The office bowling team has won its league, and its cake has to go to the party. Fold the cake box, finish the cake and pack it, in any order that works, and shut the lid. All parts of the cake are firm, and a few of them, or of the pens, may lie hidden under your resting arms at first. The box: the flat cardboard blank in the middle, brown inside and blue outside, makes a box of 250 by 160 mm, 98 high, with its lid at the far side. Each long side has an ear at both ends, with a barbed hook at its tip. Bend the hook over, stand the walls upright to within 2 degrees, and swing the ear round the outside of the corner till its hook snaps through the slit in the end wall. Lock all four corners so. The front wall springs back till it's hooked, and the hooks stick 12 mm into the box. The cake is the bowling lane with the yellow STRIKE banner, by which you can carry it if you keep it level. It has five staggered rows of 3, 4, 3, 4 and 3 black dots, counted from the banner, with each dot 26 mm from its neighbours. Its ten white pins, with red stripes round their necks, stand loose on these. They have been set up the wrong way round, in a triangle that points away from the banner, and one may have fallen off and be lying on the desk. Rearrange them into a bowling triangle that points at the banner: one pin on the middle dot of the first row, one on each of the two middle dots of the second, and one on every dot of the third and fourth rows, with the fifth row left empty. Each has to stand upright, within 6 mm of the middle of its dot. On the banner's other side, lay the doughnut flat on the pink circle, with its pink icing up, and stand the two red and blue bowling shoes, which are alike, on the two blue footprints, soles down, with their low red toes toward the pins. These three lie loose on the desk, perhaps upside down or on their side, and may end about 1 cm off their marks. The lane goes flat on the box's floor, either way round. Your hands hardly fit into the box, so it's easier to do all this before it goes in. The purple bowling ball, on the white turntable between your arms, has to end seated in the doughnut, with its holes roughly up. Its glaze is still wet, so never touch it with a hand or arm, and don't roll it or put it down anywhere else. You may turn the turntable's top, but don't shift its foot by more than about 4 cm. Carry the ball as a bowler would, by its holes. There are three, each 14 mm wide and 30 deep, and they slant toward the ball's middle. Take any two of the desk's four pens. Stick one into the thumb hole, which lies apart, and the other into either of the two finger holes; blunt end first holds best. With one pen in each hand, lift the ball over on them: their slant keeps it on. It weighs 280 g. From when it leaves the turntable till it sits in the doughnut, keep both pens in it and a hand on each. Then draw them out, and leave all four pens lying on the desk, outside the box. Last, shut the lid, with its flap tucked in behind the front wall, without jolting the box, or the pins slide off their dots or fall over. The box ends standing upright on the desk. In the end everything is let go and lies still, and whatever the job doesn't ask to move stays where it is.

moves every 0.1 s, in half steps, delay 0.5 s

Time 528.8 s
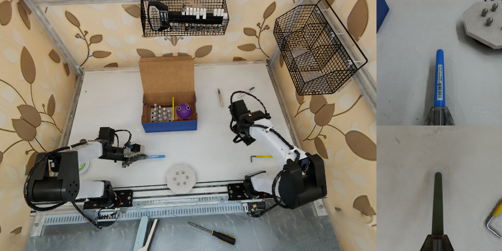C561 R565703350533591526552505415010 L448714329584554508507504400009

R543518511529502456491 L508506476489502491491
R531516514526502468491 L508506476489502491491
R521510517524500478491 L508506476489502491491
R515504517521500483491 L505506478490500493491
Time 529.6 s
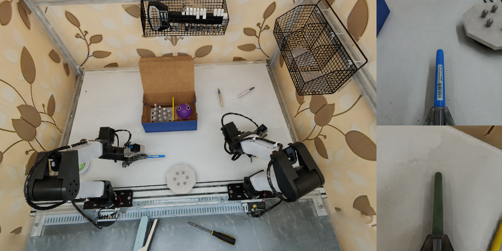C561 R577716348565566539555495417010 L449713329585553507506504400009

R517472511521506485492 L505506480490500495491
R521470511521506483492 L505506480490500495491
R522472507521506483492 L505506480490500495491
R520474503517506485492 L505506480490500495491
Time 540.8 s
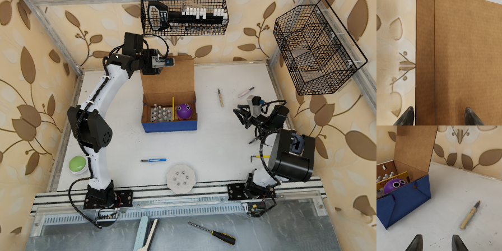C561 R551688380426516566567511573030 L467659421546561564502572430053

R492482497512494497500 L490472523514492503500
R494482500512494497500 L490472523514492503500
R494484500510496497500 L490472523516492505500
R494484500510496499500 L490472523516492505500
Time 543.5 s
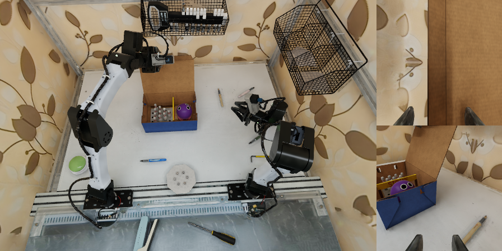C561 R548686382419512557558503581030 L466657423543559568502574433053

L499484510508498501500
L499484510508498499500
L499484510508498499500
L499498510508498499500
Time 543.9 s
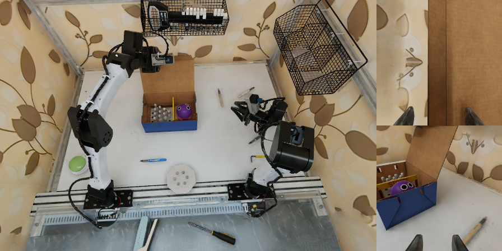C561 R548686382419512557558502582030 L466656423543559568502574433053

L501512510506498498500
L501526508
L502534502
L500518502506498500500
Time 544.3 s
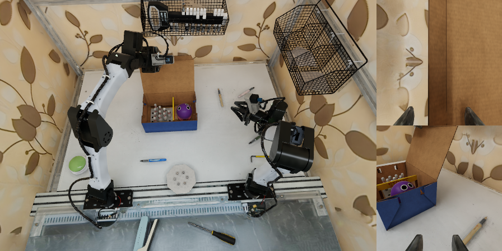C561 R548686382419511557558502582030 L466656423543559568502575433053

L500494494508498499500
L499484482506498498500
L500484476506498500490
L500482470504498500490
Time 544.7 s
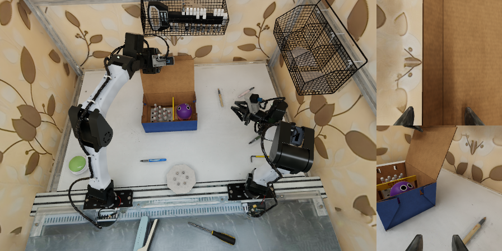C561 R548685382419511558558502581030 L466660424543559568502574433053

L500486470502498500494
L500490472504500500483
L500488476508500501483
L499490482516500501483
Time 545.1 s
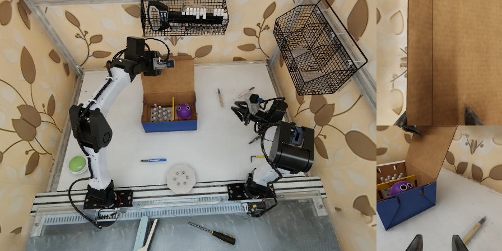C561 R548686382419512558558502581030 L466663425543558569503576435051

L501490492524500502492
L500488498528500504500
L500488498522500503500
L500486496514500503500
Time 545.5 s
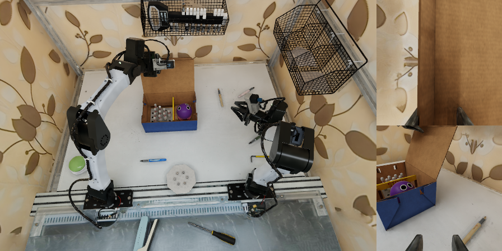C561 R548686382419512558558502581030 L466661423543555571503578437032

L498482494510500503500
L499482492508500501500
L499482492508498501500
L499482492508498501500
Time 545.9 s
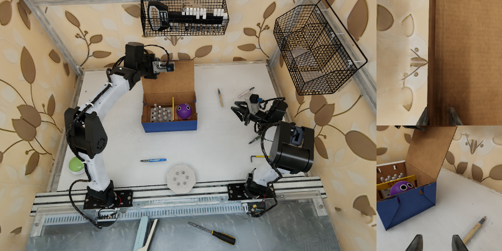C561 R548686382419512558558502581030 L466662423543549576503583444021

L499482492508498501500
L499482492508498501500
L499482492508500501500
L499482492
L499482492
L499482492
L499482492
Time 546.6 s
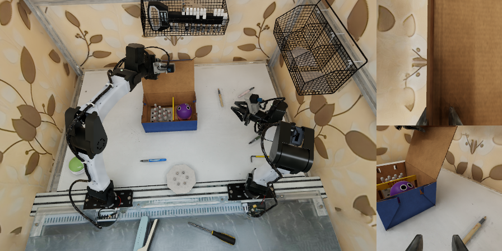C561 R548686382419512558558502581030 L466662423543547577503584446021

L499484492
L500484494
L500488498
L502492500
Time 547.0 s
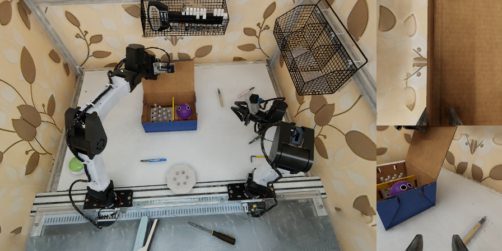C561 R548686382419512558558502581030 L466662423542547578503585447021

L500494500
L500494500
L500492500500498500493
L500492500500498500493
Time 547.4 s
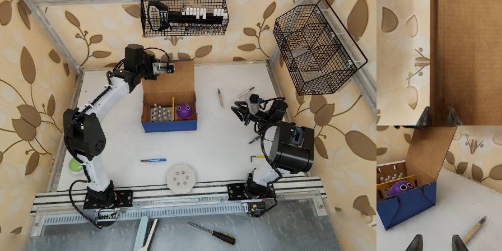C561 R548686382419512558558502581030 L466661422542546578502586448021

L502492500
L502494500
L502494500
L502494500
L502494500500500498494
L502494500500500498494
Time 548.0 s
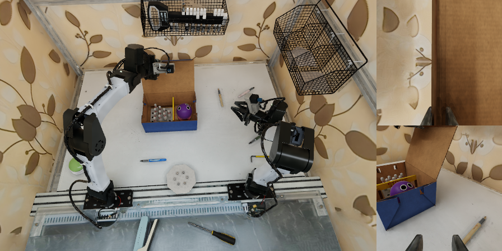C561 R548686382419512558558502581030 L466660423542546578502586449014

L502496498
hold
hold
hold
L502500496498500500493
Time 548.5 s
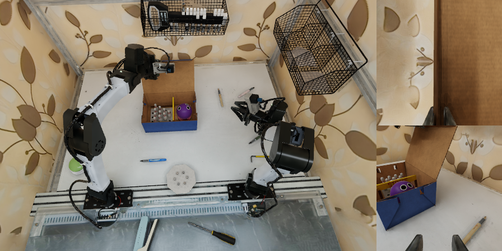C561 R548686382419512558558502581030 L466660423542545579502586450009

L502500496498500500493
L502502496
hold
L500502496
hold
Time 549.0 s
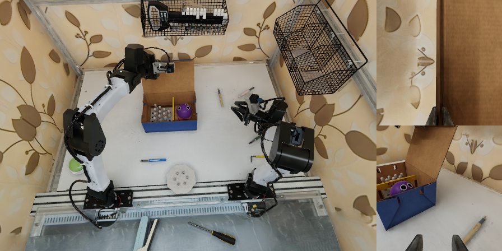C561 R548686382419512558558502581030 L466660423542544579503587450005

hold
hold
hold
L502502496
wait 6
L502502496502502500498
L502502496504502500498
L503500488512502501498
